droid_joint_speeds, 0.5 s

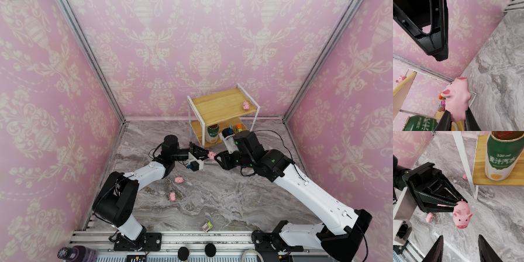R joints 42 76 79 -47 -4 17, 270 -53 284, 49 52 -69, 51 -82 -26, 44. L joints -26 95 52 33 59 69, 314 -6 232, 8 -99 -9, -50 4 -87, 16. Camera -101 42 906, 63 1 -77, 0 -100 -1

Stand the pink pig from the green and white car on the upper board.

[0.00, 0.00, 0.00, 0.00, 0.00, 0.00, 0.53, 0.00, 0.00, -0.01, 0.03, -0.01, -0.02, 1.00]
